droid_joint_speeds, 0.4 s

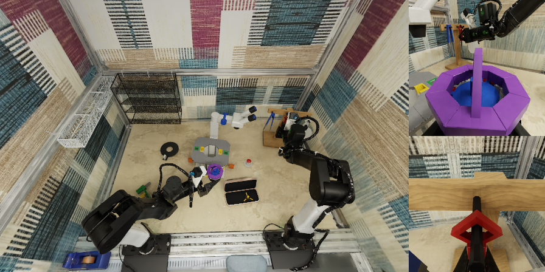R joints -8 101 54 35 4 1, 514 -385 201, 96 -20 -21, -21 -98 0, 14. L joints -41 81 15 66 23 1, 228 16 189, 43 -90 -1, -90 -43 0, 56. Camera -112 56 884, 63 -1 -77, -3 -100 -1

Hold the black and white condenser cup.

[0.00, -0.03, -0.02, 0.00, 0.00, 0.00, 0.62, 0.00, 0.00, 0.00, 0.00, 0.00, 0.00, 0.47]
